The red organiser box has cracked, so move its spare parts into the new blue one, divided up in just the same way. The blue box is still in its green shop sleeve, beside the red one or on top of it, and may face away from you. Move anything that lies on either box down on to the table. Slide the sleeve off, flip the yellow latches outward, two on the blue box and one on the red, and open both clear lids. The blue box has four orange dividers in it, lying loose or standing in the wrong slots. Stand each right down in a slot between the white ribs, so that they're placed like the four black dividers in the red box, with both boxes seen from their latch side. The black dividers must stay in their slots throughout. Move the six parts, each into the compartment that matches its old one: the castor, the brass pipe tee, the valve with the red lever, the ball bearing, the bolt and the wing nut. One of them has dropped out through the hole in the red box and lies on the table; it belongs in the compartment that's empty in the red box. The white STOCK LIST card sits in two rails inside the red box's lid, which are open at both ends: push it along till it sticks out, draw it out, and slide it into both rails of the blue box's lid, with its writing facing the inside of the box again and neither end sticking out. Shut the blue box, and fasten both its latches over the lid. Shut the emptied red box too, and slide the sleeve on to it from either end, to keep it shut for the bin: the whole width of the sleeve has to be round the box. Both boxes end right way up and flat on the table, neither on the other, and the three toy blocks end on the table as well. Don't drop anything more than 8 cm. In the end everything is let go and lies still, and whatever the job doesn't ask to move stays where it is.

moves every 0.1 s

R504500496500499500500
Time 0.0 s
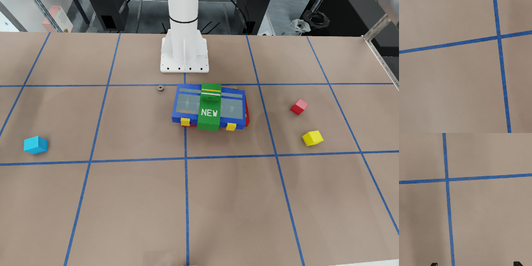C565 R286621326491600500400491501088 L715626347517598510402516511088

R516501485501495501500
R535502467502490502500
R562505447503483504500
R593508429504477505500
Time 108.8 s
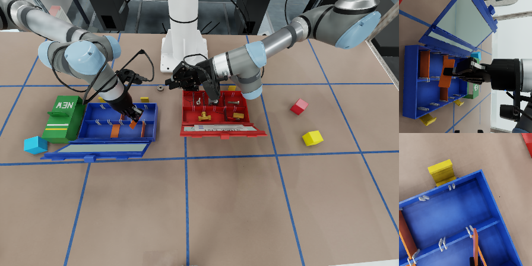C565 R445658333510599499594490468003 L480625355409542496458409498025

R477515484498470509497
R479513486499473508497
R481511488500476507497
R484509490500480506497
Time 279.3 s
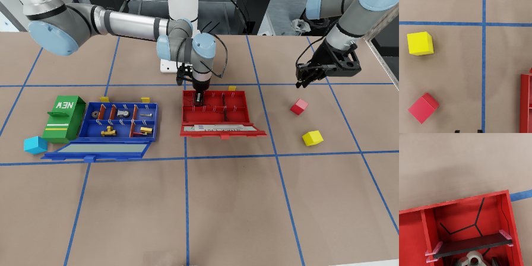C565 R512674371500600500515500599044 L607627360500600500400500496024

R499505500
R499503500500500500460
R499501500500500500460
R499501500500500500460
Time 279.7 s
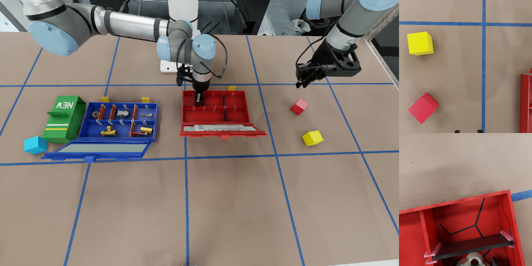C565 R512675371500600500515500599042 L607627360500600500400500496024

hold
R499496500500500500461
R499492500500500500461
R499486500500500500461
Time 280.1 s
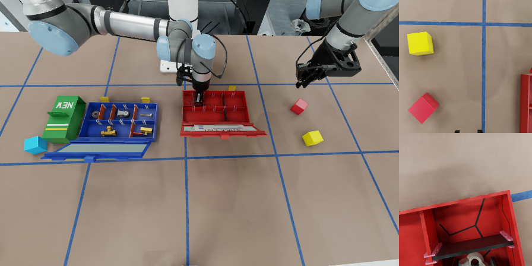C565 R512675371500600500515500599040 L607627360500600500400500496024

R499480500
R499477500
R499475499
R499477499
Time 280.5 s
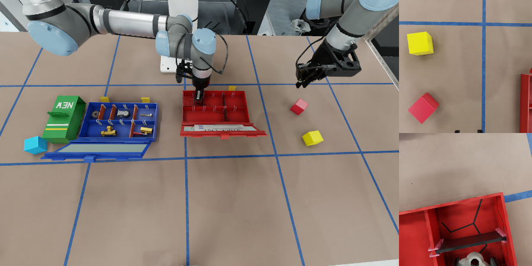C565 R511670371500600500515500599040 L607627360500600500400500496024

R500477499
R500476499
R501475499
R501473499
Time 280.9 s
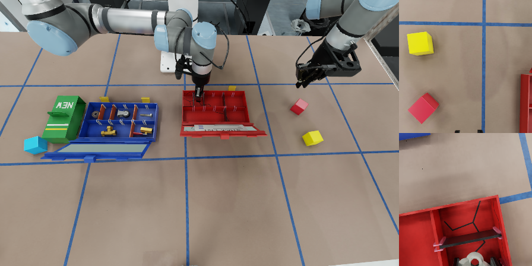C565 R511665371500600500515500599040 L607627360500600500400500496024

R501475499
R501475499
R501475499
R502474499
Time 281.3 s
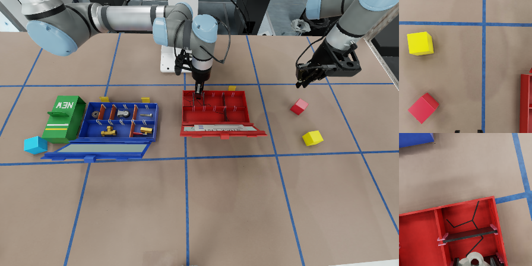C565 R511660371500600500515500599040 L607627360500600500400500496024

R502473499
R502475499
R501481499
R501487499
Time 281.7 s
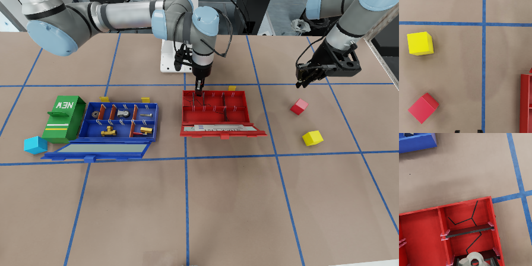C565 R511655371500600500515500599040 L607627360500600500400500496024

R501492499
R501494499
R501496499
R501497499
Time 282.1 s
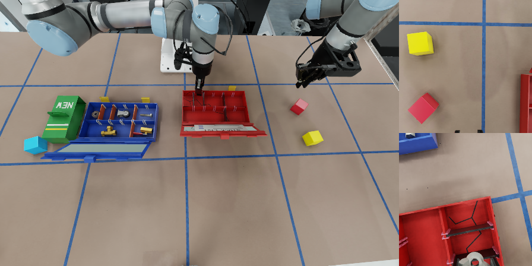C565 R511653371500600500515500599040 L607627360500600500400500496024

R501498499
hold
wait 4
R493503497
R473510487500499500490
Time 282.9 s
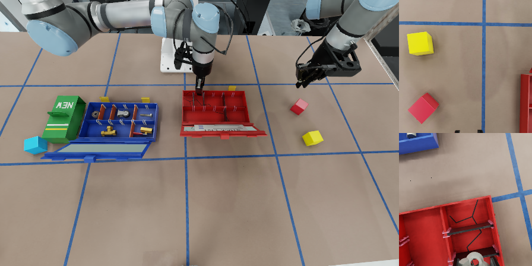C565 R511653370500600500515500599040 L607627360500600500400500496024

R443518474500498501490
R406525460500496501490
R371528450500494501490
R390522459500495501490
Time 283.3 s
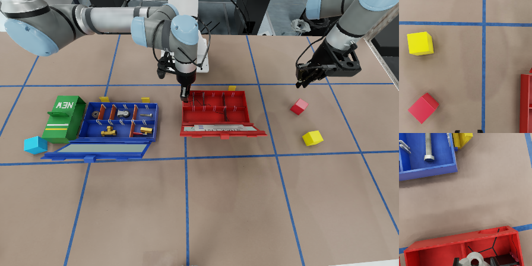C565 R492658362499600500513500599040 L607627360500600500400500496024

R368517457500494501490
R401510470500495500490
R378505470500494500490
R358498472500493500490
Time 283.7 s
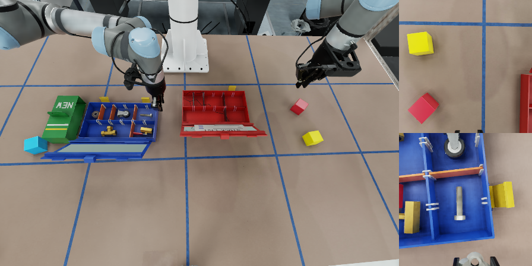C565 R465661353499600500508500600040 L607627360500600500400500496024

R382496479500495500490
R369489484500494500490
R368481491501494500490
R396483496501495500490
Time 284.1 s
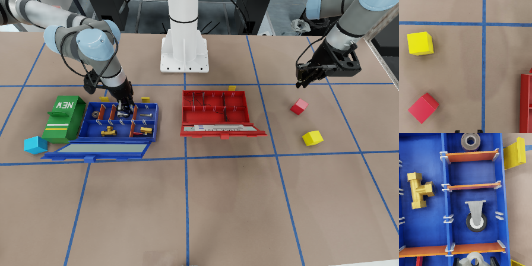C565 R434659348499600500503500600040 L607627360500600500400500496024

R399479500500495499490
R412478504500496499490
R429481505500497499490
R450486505
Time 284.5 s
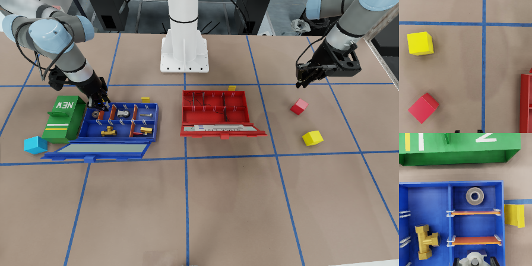C565 R412654349500600500499500600040 L607627360500600500400500496024

R469491504
R484495503
R492497502
R496499501
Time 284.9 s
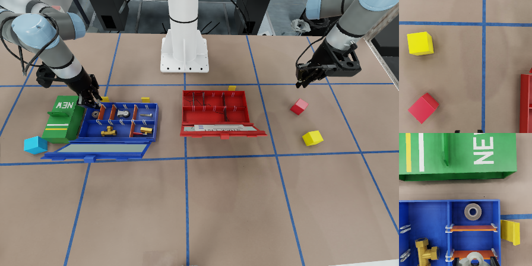C565 R406653349500600500499500600040 L607627360500600500400500496024

hold
hold
R503501499
R503501499
R503501499
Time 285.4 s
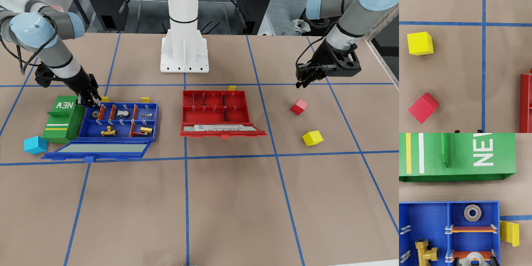C565 R406652349500600500498500600040 L607627360500600500400500496024

R502501500
hold
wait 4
R499506500
R499512500
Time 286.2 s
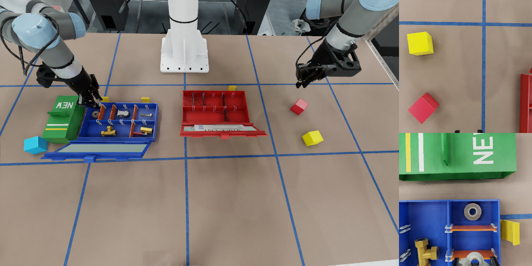C565 R406653349500600500499500600040 L607627360500600500400500496024

R499518500
R499520500
R499522500
R499523500
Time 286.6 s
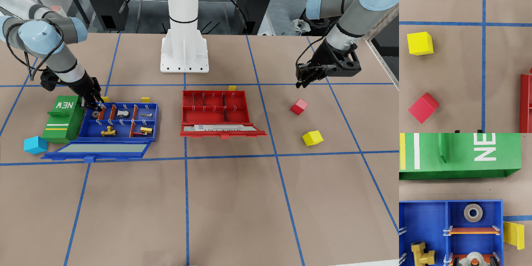C565 R406657350500600500499500600040 L607627360500600500400500496024

R500524500
R500523500
R500524500
R501524500
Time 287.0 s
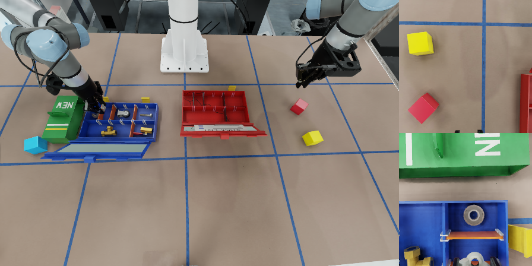C565 R406663350500600500499500600040 L607627360500600500400500496024

R501524500
R501524500
R501524500
R501525500
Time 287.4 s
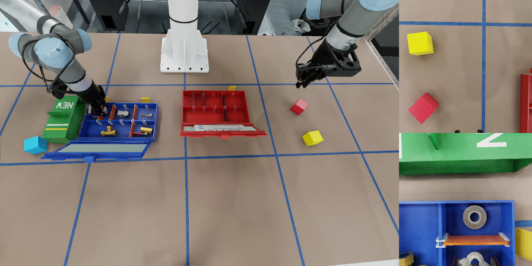C565 R406669350500600500499500600040 L607627360500600500400500496024

R501520499
R501516499
R500512499
R500509500
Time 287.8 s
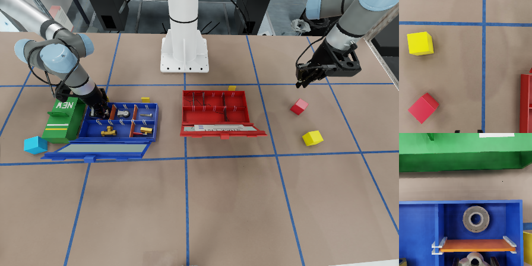C565 R406673350500600500499500600040 L607627360500600500400500496024

R501508500
R501505500
R501503500
R501501500500500500514
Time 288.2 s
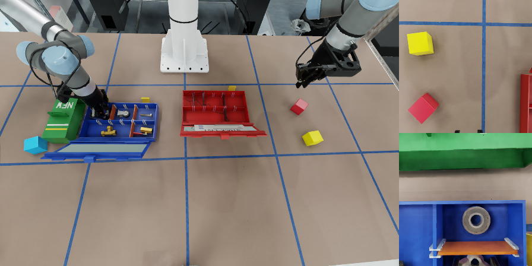C565 R406675350500600500499500600040 L607627360500600500400500496024

R501500499500500500505
R501499499500500500505
R500499499500500500505
R500493500
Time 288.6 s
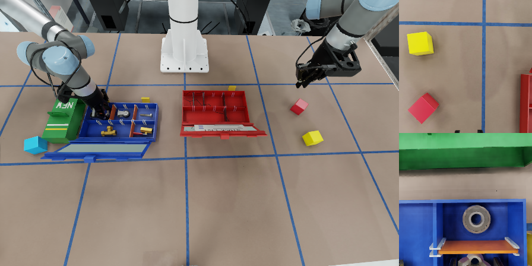C565 R406675350500600500499500600046 L607627360500600500400500496024

R500487500
R500481500
R500481500
R499479500
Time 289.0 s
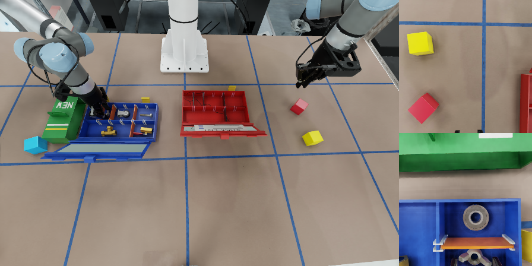C565 R406671350500600500499500600045 L607627360500600500400500496024

R499478500
R499477500
R499479500
R499480500
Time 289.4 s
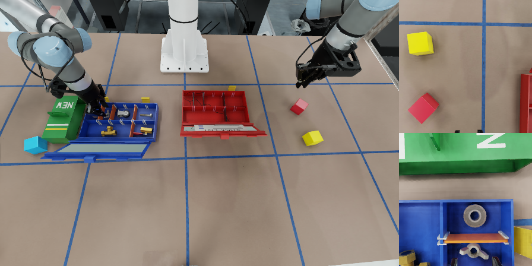C565 R406666350500600500499500600045 L607627360500600500400500496024

R499482500
R500486500
R500490500
R500494500
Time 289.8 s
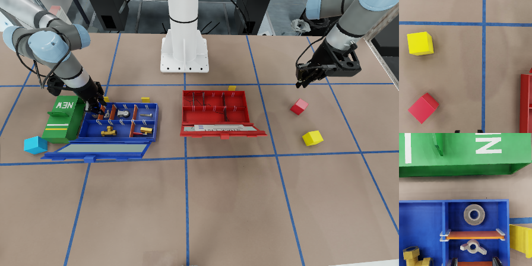C565 R406663349500600500499500600045 L607627360500600500400500496024

R499496500
R499498500
hold
hold
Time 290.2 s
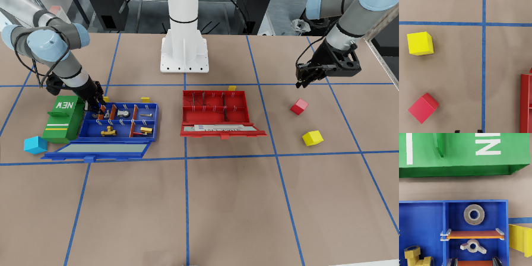C565 R406662349500600500499500600045 L607627360500600500400500496024

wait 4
L490504491499501501500
L464516470496504503500
L425530443493509507500
L383542420489513511500
L396536431491511510500
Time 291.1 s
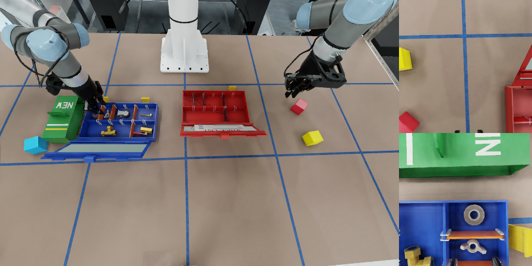C565 R406662349500600500499500600045 L593633349495600495400495502024

L373535428489513513500
L404524450492509510500
L395521452492509510500
L409515462493508509500
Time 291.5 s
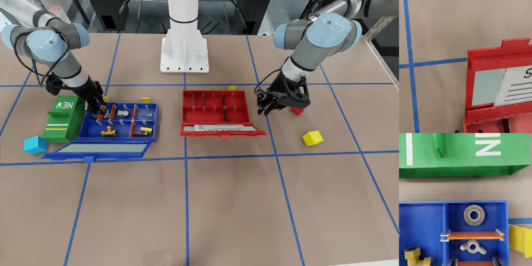C565 R406662349500600500499500600045 L567640335485598488402487512024

L431511473495506507500
L454506483497504505500
L474503491499502503500
L487502496
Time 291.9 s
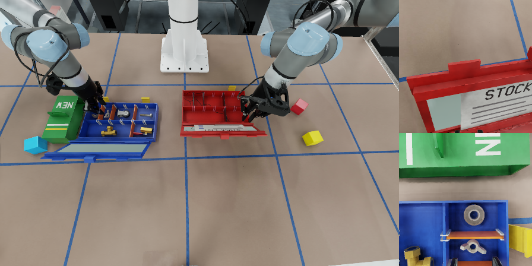C565 R406662349500600500499500600045 L554642329480597486403482516024

L493501498
L496501500
L498501500
hold
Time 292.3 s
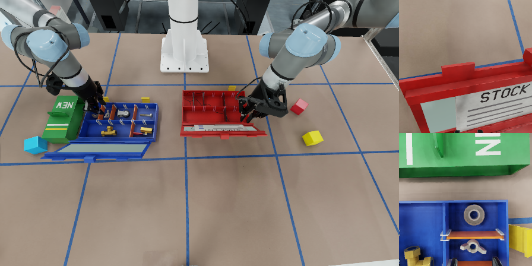C565 R406662349500600500499500600045 L553642329480597486403482516024

hold
hold
hold
L507502499499500499531
L512504498499500499531
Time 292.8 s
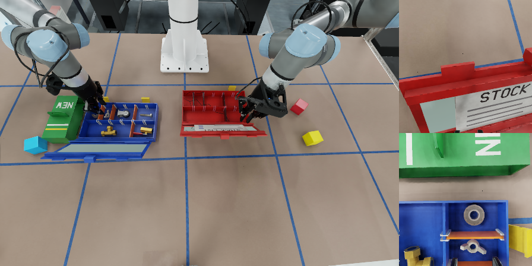C565 R406663349500600500499500600045 L553642329480597486403482516024

L517507497499500499531
L520508496499500500531
L523509494498500500522
L524509494498500500506
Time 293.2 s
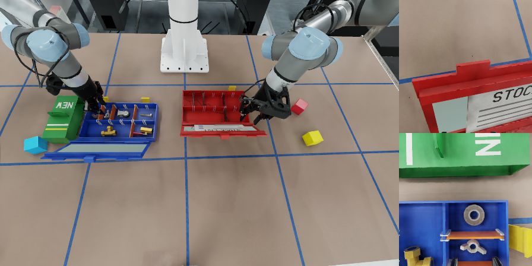C565 R406663349500600500499500600045 L557644328480597485403482516055

L520507495
L515506495
L510505494
L506505493
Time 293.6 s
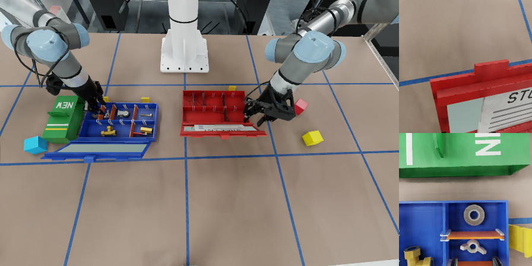C565 R406663349500600500499500600045 L560646328480597485403482517056

L504504493
L503504493
L502504493
L495502494
